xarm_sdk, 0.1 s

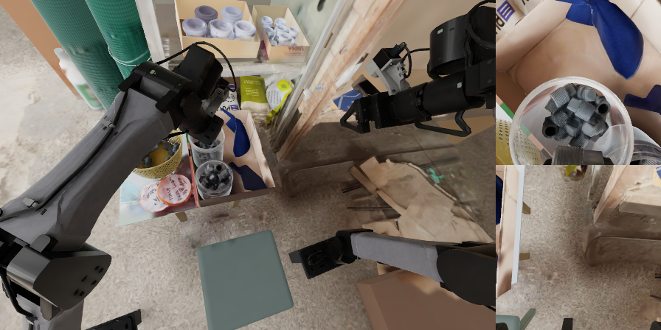R 272 -369 308, 47 -1 -88, 0 -100 1, 92. L 394 -33 184, 33 -29 -90, -72 -69 -4, 29. Camera 79 27 623, 38 -27 -88, -31 -94 16
right.set_servo_cartesian([271.8, -369.1, 308.4, 179.6, -27.8, 0.0])
right.set_gripper_position(850)
left.set_servo_cartesian([393.6, -33.2, 184.1, -177.7, -26.0, -47.0])
left.set_gripper_position(270)

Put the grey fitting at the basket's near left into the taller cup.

right.set_servo_cartesian([271.7, -369.1, 308.5, 179.7, -27.8, 0.0])
left.set_servo_cartesian([395.9, -35.6, 187.9, -177.8, -27.1, -47.0])
left.set_gripper_position(0)
